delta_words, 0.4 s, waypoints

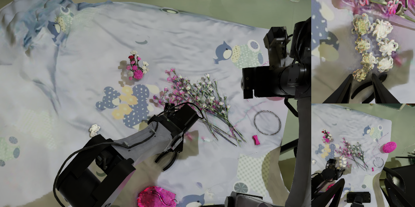R 260 566 328, -2 88 48, 100 0 5, 92. L 34 864 274, 1 97 24, 100 2 -10, 44. Camera 886, 0 90 43, 100 0 0

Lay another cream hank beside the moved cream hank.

R right 0 L left 3 down 7 away 3 cw 1 tipright 1 close 8
